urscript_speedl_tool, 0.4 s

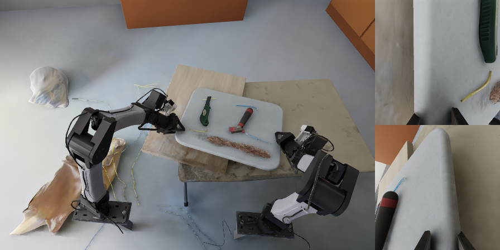R 420 841 458, -16 53 83, 61 72 -34, 27. L -18 841 487, 71 71 4, 71 -70 -10, 30. Camera 907, 2 85 52, 100 -2 0

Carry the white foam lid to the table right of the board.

speedl(in_tool([0.087, 0.095, -0.036, 0.01, -0.02, -0.01]), a=5) # right
rq_move(197) # right
speedl(in_tool([-0.021, 0.096, 0.095, 0.00, 0.03, -0.01]), a=5) # left
rq_move(191) # left
